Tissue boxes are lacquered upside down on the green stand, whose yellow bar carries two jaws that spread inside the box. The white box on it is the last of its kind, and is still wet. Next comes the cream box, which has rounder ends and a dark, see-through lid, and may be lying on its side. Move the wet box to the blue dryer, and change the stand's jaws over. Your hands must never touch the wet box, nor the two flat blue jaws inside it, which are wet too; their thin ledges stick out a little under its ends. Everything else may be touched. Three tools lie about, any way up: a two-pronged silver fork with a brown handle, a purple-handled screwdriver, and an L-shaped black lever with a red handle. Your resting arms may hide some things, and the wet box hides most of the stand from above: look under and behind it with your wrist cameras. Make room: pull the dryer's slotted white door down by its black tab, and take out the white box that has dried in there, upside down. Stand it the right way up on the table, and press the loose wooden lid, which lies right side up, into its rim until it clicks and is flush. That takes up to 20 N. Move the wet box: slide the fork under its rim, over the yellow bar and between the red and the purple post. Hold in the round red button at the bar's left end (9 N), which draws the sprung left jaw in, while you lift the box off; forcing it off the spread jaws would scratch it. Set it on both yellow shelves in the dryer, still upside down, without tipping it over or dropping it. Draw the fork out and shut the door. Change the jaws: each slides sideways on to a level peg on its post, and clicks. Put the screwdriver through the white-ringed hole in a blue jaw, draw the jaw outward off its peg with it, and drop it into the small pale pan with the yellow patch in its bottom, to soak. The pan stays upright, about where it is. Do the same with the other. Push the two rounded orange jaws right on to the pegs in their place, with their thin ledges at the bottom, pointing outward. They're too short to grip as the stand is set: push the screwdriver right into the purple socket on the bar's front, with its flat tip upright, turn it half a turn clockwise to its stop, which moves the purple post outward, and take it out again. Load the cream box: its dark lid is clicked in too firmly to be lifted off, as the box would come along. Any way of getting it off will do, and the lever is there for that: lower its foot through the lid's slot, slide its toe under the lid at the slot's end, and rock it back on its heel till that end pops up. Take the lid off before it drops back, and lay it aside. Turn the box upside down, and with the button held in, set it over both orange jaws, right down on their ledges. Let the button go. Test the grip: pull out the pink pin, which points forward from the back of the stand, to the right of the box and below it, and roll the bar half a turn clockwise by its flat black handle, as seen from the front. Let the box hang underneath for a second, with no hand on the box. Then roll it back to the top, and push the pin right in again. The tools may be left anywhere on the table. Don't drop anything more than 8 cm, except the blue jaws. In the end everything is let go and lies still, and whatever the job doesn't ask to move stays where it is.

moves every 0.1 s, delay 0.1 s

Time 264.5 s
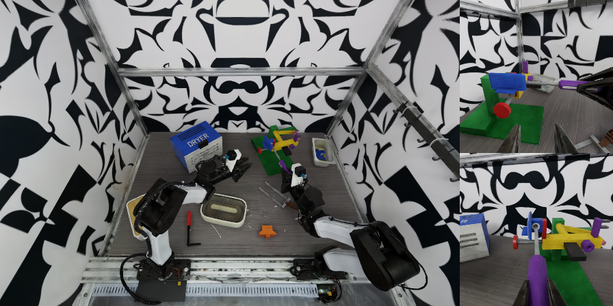C552 R561675367473499596596499527020 L523671373589495545545500411034

R500502498
R500503499
R500503499
R500503500
R500503500
R500503500
R499502503
R499502505
R498501508
R498501510
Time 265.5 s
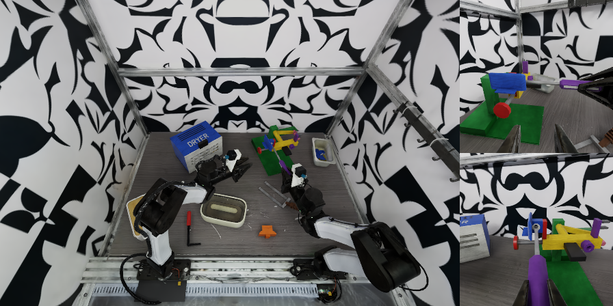C552 R561675367473499596596499527020 L523671373589495545545500411034

R498498510
R498494508
R498493506
R499493505
R499493505
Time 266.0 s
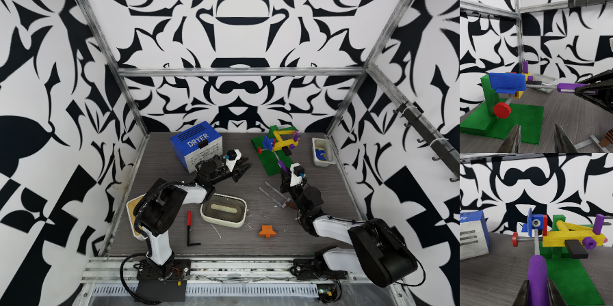C552 R560676368473501596596499527020 L523671373589495545545500411034

R499493505
R499494504
R499497503
hold
R500499498
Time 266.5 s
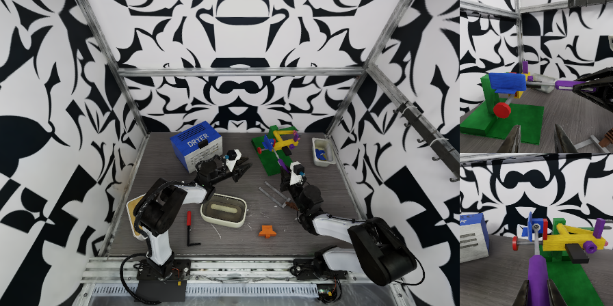C552 R560675369473500596596499527020 L523671373589495545545500411034

R502498494
R501498497
R500499500
R499502501
R500502501
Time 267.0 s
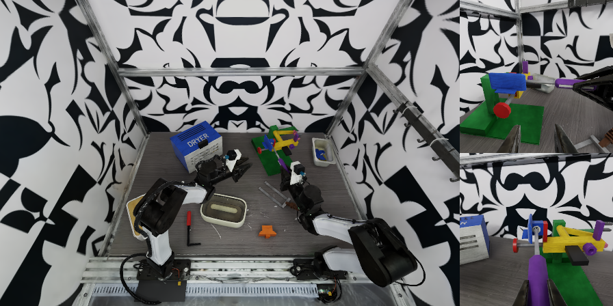C552 R560674369473499596596499527020 L523671373589495545545500411034

hold
hold
R499498502
R499498503
R498498506
R498500508
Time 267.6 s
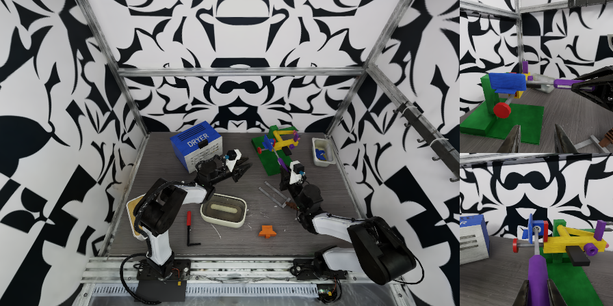C552 R560674370473499596596499527020 L523671373589495545545500411034

R498500506
R499500503
hold
hold
R495499511501499500490
R489499523
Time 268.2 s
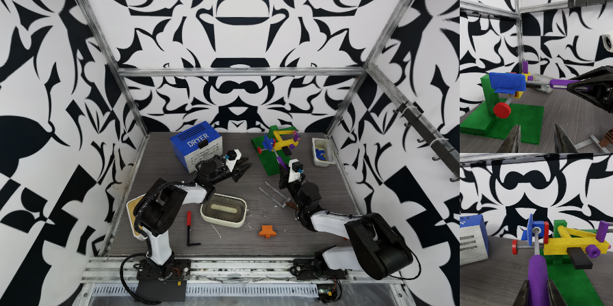C552 R559674372473500596596499527020 L523671373589495545545500411034

R488500529501500500490
R491501526501502500490
R491500512
R489500503501503500490
R483497494502503501490
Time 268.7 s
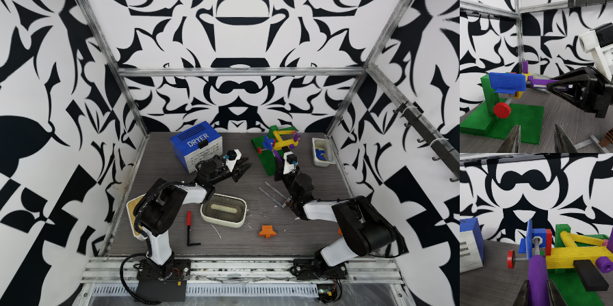C552 R556674382474499597597499526020 L523671373589495545545500411034

R478494492503502501490
R472493489504497501490
R471492489504495501490
R484493493504497501490
R495495497
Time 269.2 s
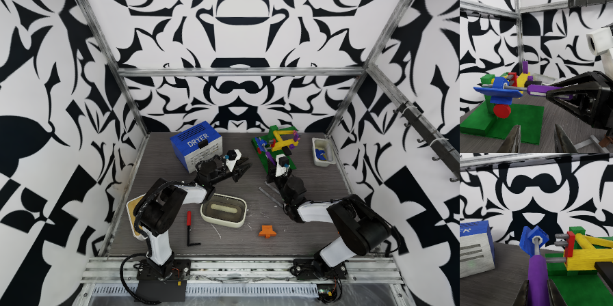C552 R547674379472496596596500528020 L523671373589495545545500411034

hold
hold
hold
hold
hold
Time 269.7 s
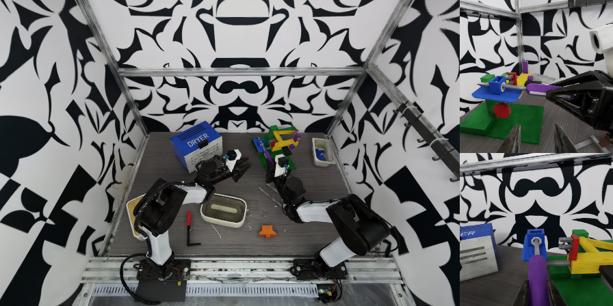C552 R546672378471494596596500529020 L523671373589495545545500411034

hold
hold
hold
hold
hold
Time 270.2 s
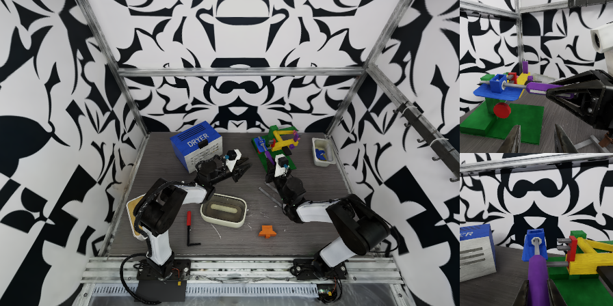C552 R546672378472494596596500528020 L523671373589495545545500411034

R507510483496501498490
R515517467492502495490
R522512451492502495490
R526499445495502497490
R533495455497504499490
R539502466497507500490
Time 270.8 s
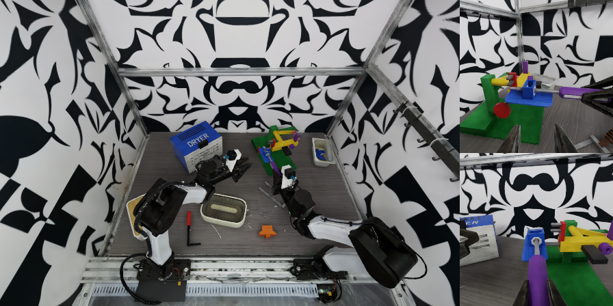C552 R552672362473497596596499527020 L523671373589495545545500411034

R537511482495507499490
R533517491494506498490
R535516500494506499490
R537513503496506500490
R547499512501509501490
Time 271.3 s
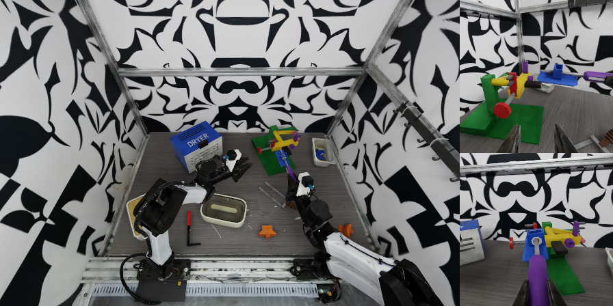C552 R567670356484495599599499516020 L523671373589495545545500411034

R554487519505510503490
R563487528506513503490
R566484534507514502490
R566486541506515501490
R565487545506515500490
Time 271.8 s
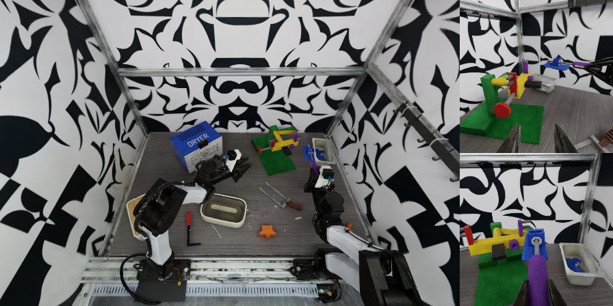C552 R595673366509498600600498491020 L523671373589495545545500411034

R562490547504515501490
R560498549500516501490
R548509545493513504490
R540519540486511507490
R522527520476506511490
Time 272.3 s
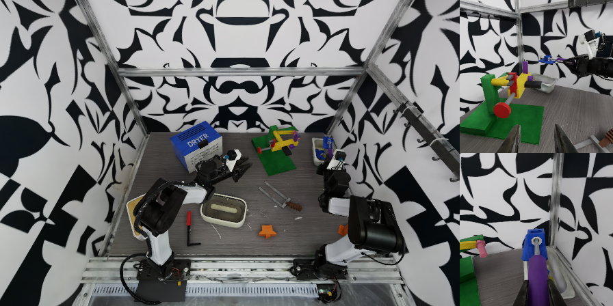C552 R618676386529502596596498471020 L523671373589495545545500411034

R508534502467502514490
R501536490462500516490
R499529484461500516490
R500522487461501516490
R499521487460501516490
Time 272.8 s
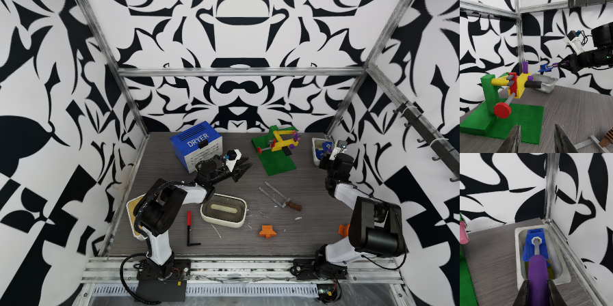C552 R622681391530537588595499468020 L523671373589495545545500411034

R499518489460501516490
R500520491460501517490
R501523491461501516490
R501523489464502515490
R502516495472501511490
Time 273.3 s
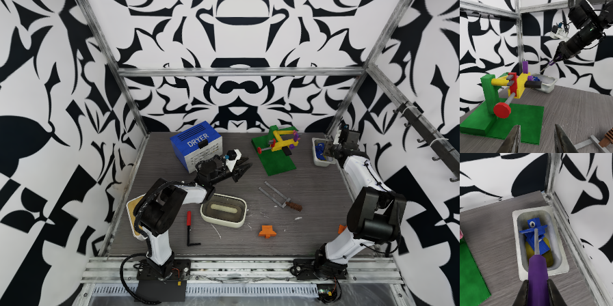C552 R624678397524568569595499468020 L523671373589495545545500411034

R502508502480501506490
R501507497487501505490
R499508490490501504490
R498509485492501504490
R498507488494501503490
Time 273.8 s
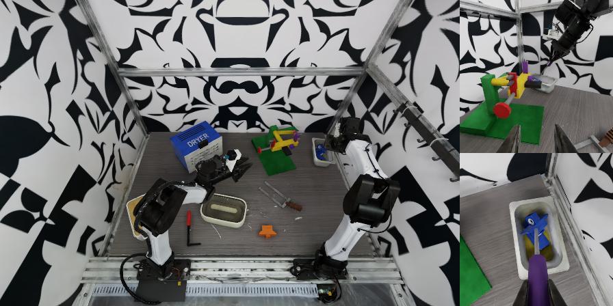C552 R625679401521579557595498468020 L523671373589495545545500411034

R499504491495501503490
R500503492496501503490
R499502493497500502490
R500503496
R501502497
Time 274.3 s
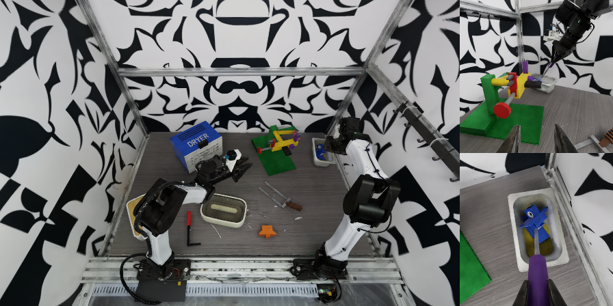C552 R624680399520582554595498469020 L523671373589495545545500411034

R501501499
hold
hold
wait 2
R499484492499502499490
R498469483498505497490
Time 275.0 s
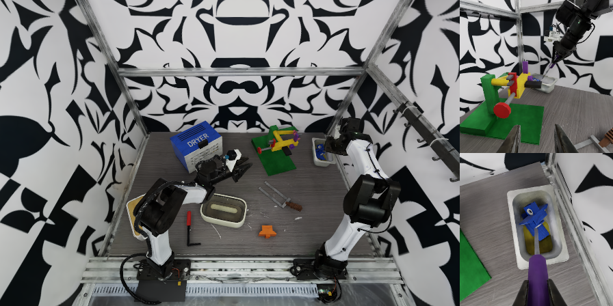C552 R624680398519583553595498468020 L523671373589495545545500411034

R498462471501511493490
R499460460505518488490
R496469454508522485490
R494478457510524484490
R499489467513525484490
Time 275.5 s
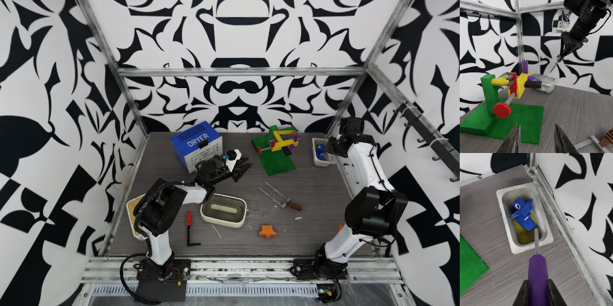C552 R622671387533580551589491455020 L523671373589495545545500411034

R504496474514526485490
R506500474521530483490
R506500472528534481490
R502512469534536479490
R502519471540536478490
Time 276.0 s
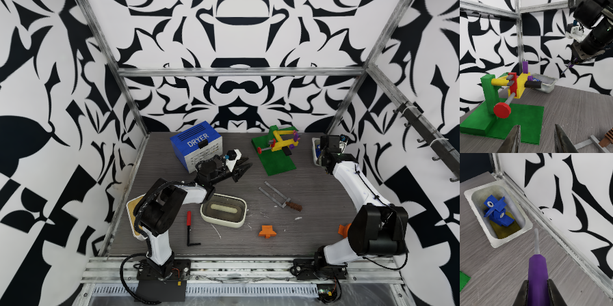C552 R619678374560565547571484431020 L523671373589495545545500411034

R503531478540532481490
R505536484538527483490
R507537495531521487490
R506537500525515490490
R504529502518510493490
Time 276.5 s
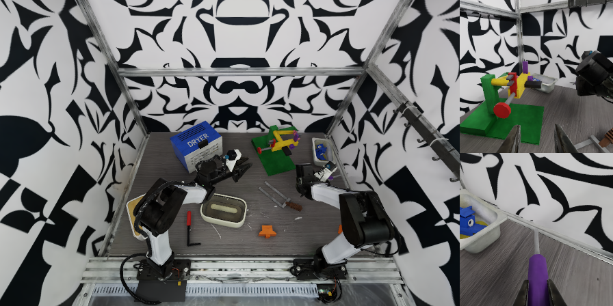C552 R618701366583538541547493412020 L523671373589495545545500411034

R502525500512506495490
R500519498508503497490
R498518496504502498490
R500509497502502498490
R502501498501503497490
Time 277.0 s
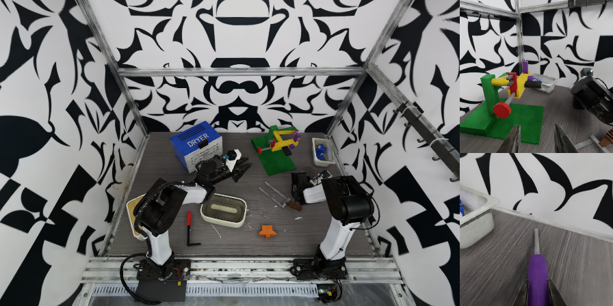C552 R618713367585533540543500410020 L523671373589495545545500411034

R502500497500502498527
R501500497499501498527
R500500496499501498523
R500500496
R500500496
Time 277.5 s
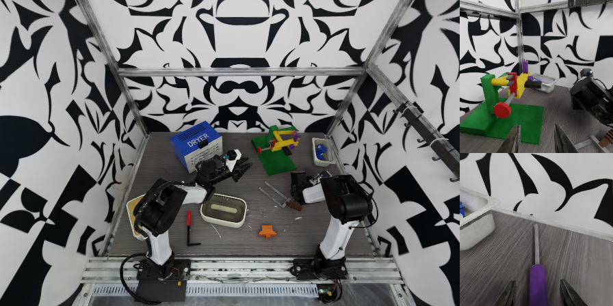C552 R618713368586532540542501409046 L523671373589495545545500411034

R500500496
R500500496
R501500496
R502500496
R501500496
R501501497
R500501498
